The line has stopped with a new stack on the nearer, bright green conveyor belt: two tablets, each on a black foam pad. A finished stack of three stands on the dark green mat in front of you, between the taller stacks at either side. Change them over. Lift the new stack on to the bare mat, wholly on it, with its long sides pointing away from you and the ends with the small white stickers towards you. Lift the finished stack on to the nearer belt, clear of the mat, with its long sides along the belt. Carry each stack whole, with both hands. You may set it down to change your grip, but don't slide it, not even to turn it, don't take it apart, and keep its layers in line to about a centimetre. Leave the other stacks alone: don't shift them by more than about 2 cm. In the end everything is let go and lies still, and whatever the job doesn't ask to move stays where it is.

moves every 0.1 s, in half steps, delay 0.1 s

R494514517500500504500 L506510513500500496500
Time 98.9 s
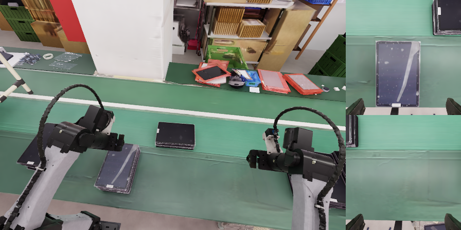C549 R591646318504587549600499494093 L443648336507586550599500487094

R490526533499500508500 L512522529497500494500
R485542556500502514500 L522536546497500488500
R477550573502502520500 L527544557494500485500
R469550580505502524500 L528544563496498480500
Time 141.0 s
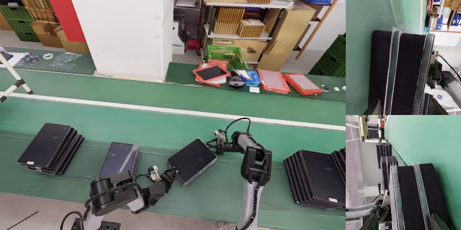C549 R559708369404522518524597510062 L511711331555528579518404521057

R500504498
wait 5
R502502502 L498502496500500500505
R507504505 L493504493500500500505
R513504510 L486506488
R520494518506500499500 L478510485
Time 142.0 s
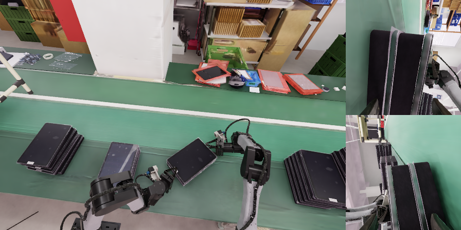C549 R559711369404522516523597505062 L511710331555527579517404521061

R527482523510500499500 L469510480
R535474526512502501500 L467506476
R539472520510506499500 L465498478500502500500
R542474511508510499500 L468492482502506500500
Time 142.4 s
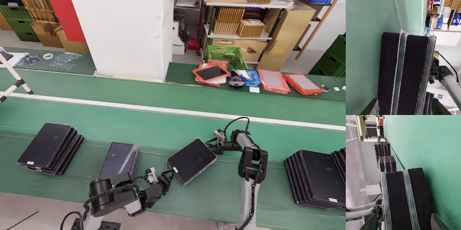C549 R560711372404522515523597506062 L506711328555528578518404521061

R544476499508512499500 L471480489504510502500
R544472495510514497500 L475472495504514503500
R545460491513516494500 L476460505507518505500
R547460488517518492500 L477460511507522509500
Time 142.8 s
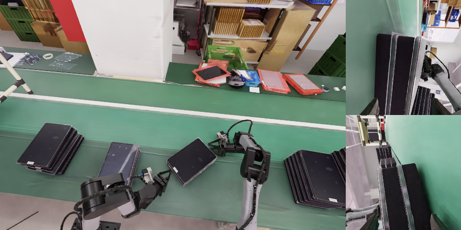C549 R564713369404521518522598500061 L503706327559524577516403518061

R553456488519520490500 L484468514506526517500
R555452487523520489500 L490476513505530522500
R557450485523522489500 L500482516503534524500
R554448483523524489500 L509482521503536524500
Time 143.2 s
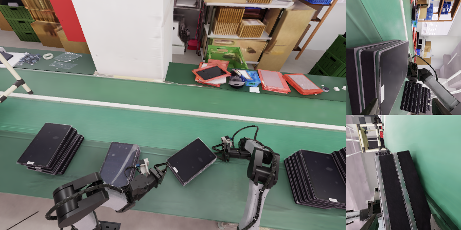C549 R568713363406524525523597495061 L500694332565519574517402510061

R554446481523526487500 L519486526503538524500
R554446483525526487500 L523490527501540522500
R553448486524528485500 L528496529499540522500
R549454486524528485500 L530498531498542520500
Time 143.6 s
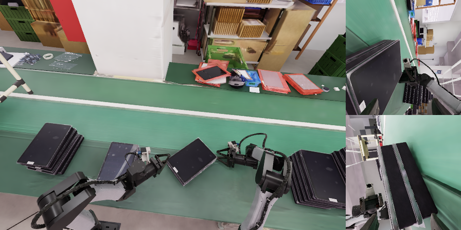C549 R574710354411526537525596490061 L502685341574519564524403502061

R539458487522526485500 L534504534498544518500
R533460492523524487500 L537516538498546518500
R525462493523522487500 L537538538494546519500
R517466492523520487500 L536548534492546519500
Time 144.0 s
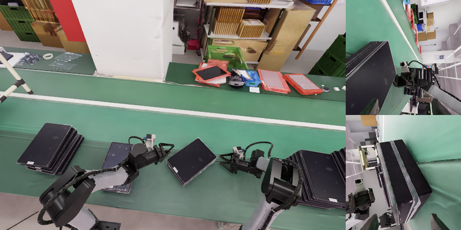C549 R575710346416529546525596485061 L506680351583520551528404493061

R509468491524518485500 L536552532492544515500
R503468492524518485500 L534554532493544513500
R495470491526516485500 L530562531493544511500
R489470491527514487500 L526566529491544509500
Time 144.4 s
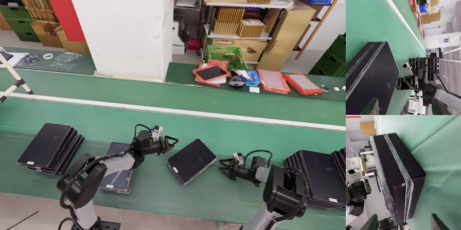C549 R572712339421532552526595481061 L512683360590524536530405487061

R481472492527510487500 L521572526491542507500
R473470493529508486500 L519574522491542505500
R469470492529508486500 L514582518489542505500
R469470492529508486500 L512584517488542503500
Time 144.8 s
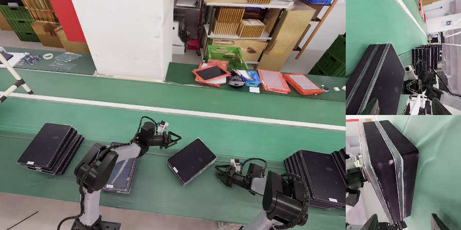C549 R566714333423533554526594479061 L515688366594525521529406483061

R467468496531508488500 L505590509488542501500
R470466500531508488500 L502592504486542502500
R485462512531506488500 L497576492486532502500
R488464514529508488500 L496570484486530502500
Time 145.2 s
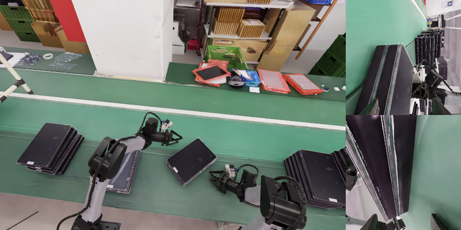C549 R558716326423534555527594480061 L517697372597525505525406479061

R488466516527508491500 L494564481488528499500
R481468508527506491500 L496562486490528499500
R490468513525506491500 L492560485488522499500
R494468519523508493500 L491558479486518502500
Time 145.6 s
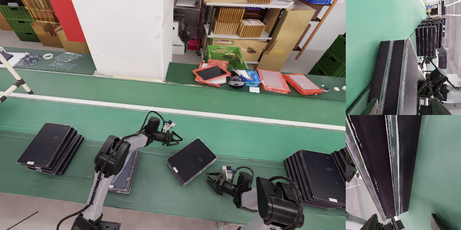C549 R553716324424534556529594482061 L517702372597524493522406476061

R496470521523508493500 L493550477486516502500
R494470519521506493500 L495546478488516499500
R494470519522504495500 L496544480488514499500
R494472521522506495500 L497544476486514502500
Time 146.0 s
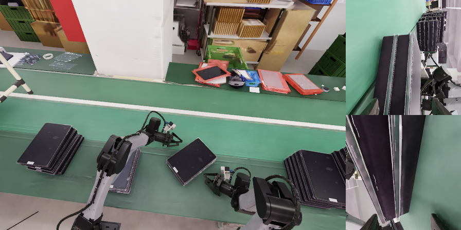C549 R551716324426534557529594482061 L517704371596524489521406475061

R495472523522506495500 L499542474486514502500
R495472525520506496500 L501540472486514502500
R501472522520506496500 L501538474486512502500
R504472520518506496500 L497538478486508502500
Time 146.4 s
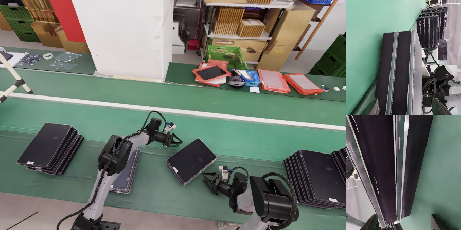C549 R549716325426534558530594483061 L517705370596524486520406474061

R508472517518504496500 L498538480486506502500
R508472517518504496500 L498536482486506500500
R508472517518504496500 L498536482486506500500
R508472517520504496500 L498536482486506500500
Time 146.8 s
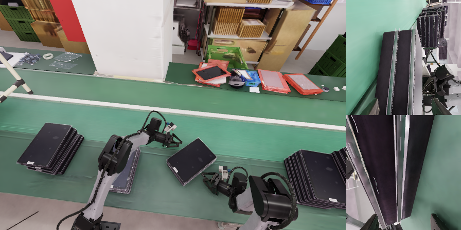C549 R549716325426534558529594483061 L517706370596524484520405474061

R508472515518504496500 L498532484488506501500
R506474513518502496500 L499522488490504501500
R503476510514500498500 L499508492494502501500
R501484506510500499500 L500498496
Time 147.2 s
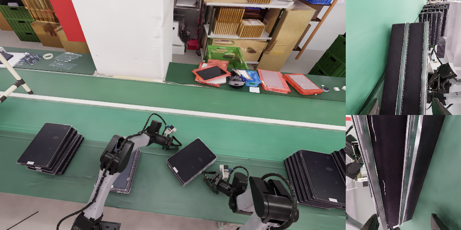C549 R550715327428532561531594487061 L517710368595524482520404479061

R500492502 L500496498
hold
hold
hold
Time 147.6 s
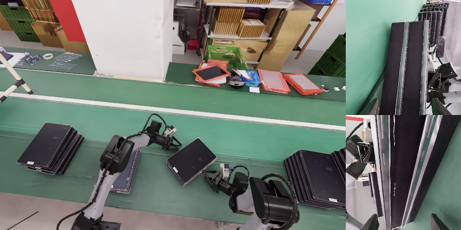C549 R550713328428531562532594490061 L517710368595524481520404479061

hold
R495500507 L505496493
R490500513 L509494489
R488500518 L511494489
R487498522 L513486492
R489500526 L511484495
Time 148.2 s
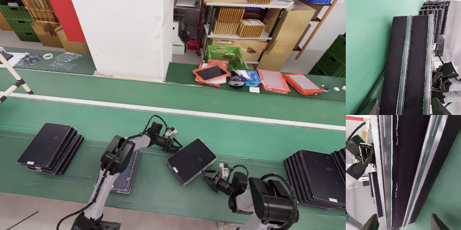C549 R548713329428530562531594490061 L518711365595523479520404481061

R489502524 L509484495506496499500
R488506522 L509484495506496499500
R488508520 L512484499506496501500
R492510515 L508484503506496501500
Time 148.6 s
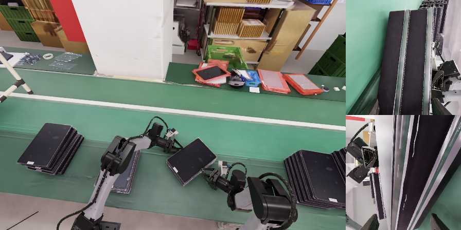C549 R547712331428530563532594491061 L519711363595522478518404481061

R493508513 L507484505506494501500
R497508510 L503484508506494501500
R495508509 L501484510506494501500
R495508509 L501484510506494501500
